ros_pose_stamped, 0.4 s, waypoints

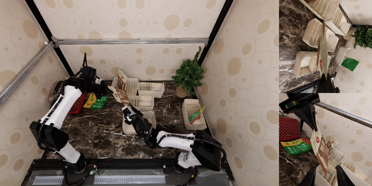R 274 9 262, 88 48 2, 44 -81 38, 37. L 373 120 285, 33 -61 -72, 33 -65 69, 0. Camera -123 -58 889, 63 0 -78, 0 -100 0
right_pose: {position: {x: 0.2744, y: 0.0085, z: 0.2624}, orientation: {x: -0.631, y: -0.303, z: -0.713, w: 0.037}}
right_gripper: {position: 0.0373}
left_pose: {position: {x: 0.3727, y: 0.1202, z: 0.2849}, orientation: {x: 0.902, y: 0.219, z: 0.095, w: 0.359}}
left_gripper: {position: 0.0000}

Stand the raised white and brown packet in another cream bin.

right_pose: {position: {x: 0.2795, y: 0.0096, z: 0.2765}, orientation: {x: -0.628, y: -0.295, z: -0.719, w: 0.030}}
right_gripper: {position: 0.0378}
left_pose: {position: {x: 0.3729, y: 0.1009, z: 0.3028}, orientation: {x: 0.900, y: 0.197, z: 0.082, w: 0.380}}
